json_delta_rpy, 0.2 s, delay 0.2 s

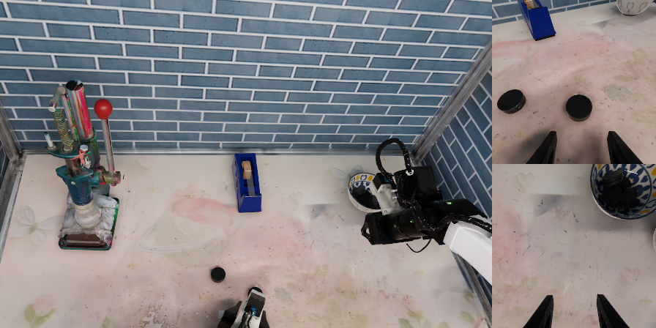R 414 -267 128, 41 3 -91, 8 -100 0, 44. L 284 23 29, 81 -43 -40, -47 -88 -1, 52. Camera 3 194 888, 61 -19 -77, -12 -98 14

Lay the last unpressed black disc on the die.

{"right": {"grip": 0.45}, "left": {"position": {"x": 4.9, "y": -1.4, "z": -3.7}, "rotation": {"roll": 0.1, "pitch": 0.1, "yaw": 0.0}, "grip": 0.55}}
